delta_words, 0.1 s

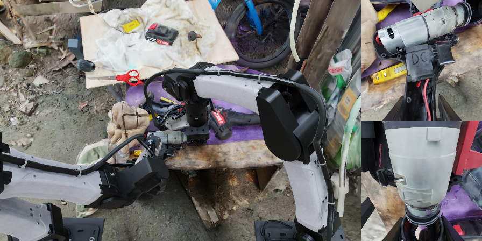R 54 688 412, 10 100 -1, -2 1 100, 46. L -82 700 312, 22 73 65, 93 3 -36, 43. Camera 730, 0 83 56, 100 0 0

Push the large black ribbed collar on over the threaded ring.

R left 10 down 8 tipaway 0 close 45 L right 2 near 2 tipaway 0 close 43
